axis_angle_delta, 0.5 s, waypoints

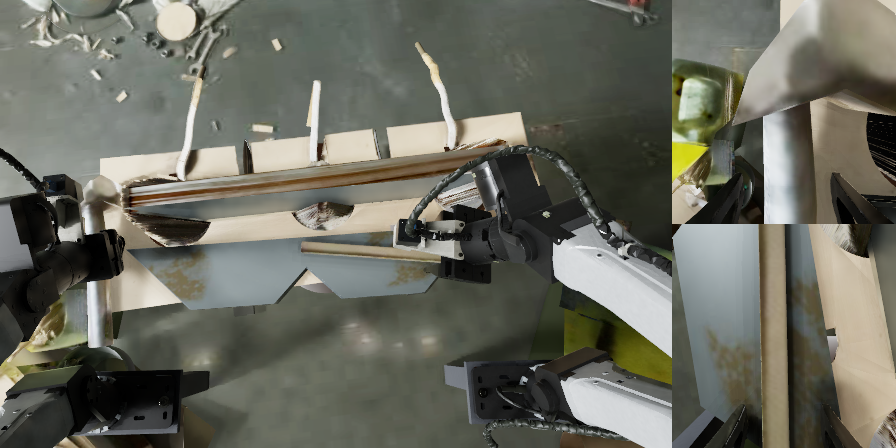R 202 -166 28, 7 44 -90, 99 -11 2, 52. L 225 338 21, 43 5 -90, 11 -99 0, 62. Camera 64 -11 725, 26 -2 -97, -3 -100 1

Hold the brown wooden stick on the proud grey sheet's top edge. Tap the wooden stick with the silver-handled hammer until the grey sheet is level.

right position: -0.6 0.4 -0.3; rotation: 0.55 0.76 0.35 1.7; gripper: 0.0
left position: 0.4 0.0 0.3; rotation: -0.14 -0.70 -0.70 0.9; gripper: 0.0
